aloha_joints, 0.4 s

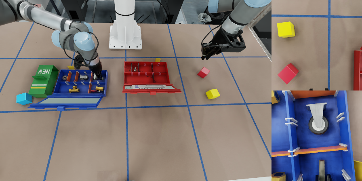R joints 28 -63 98 -84 108 167, 386 -180 27, 0 0 -100, -99 13 0, 17. L joints -52 -89 -127 -88 -123 -49, 386 448 218, 0 0 -100, -1 -100 0, 24. Camera 803 7 704, -41 7 -91, 5 100 5
[-0.901, -1.545, -2.220, -1.538, -2.150, -0.847, 0.28, 0.490, -1.106, 1.714, -1.470, 1.892, 2.910, 0.20]

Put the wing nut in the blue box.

[-0.901, -1.545, -2.220, -1.538, -2.150, -0.847, 0.27, 0.510, -1.105, 1.790, -1.551, 1.905, 2.894, 0.19]
